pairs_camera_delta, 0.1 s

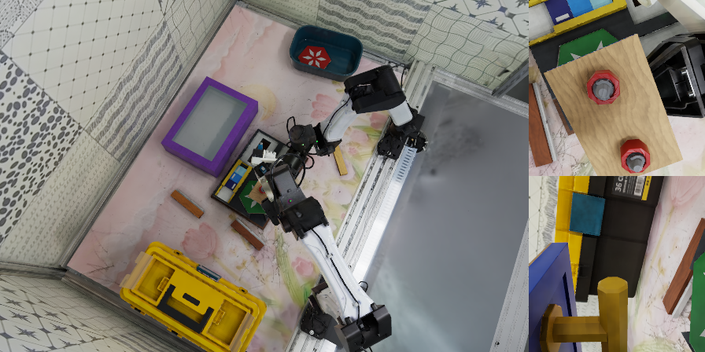R 21 50 1120, -54 83 -14, -11 10 99, 11. L 35 61 1007, -19 -7 98, 82 -56 11, 38. Camera 1189, 0 -31 -95

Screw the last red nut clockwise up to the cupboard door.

R: grip=-11 | L: position x=-1 y=-7 z=-3 rotation rx=+1.5 ry=+0.5 rz=-0.1 grip=+1
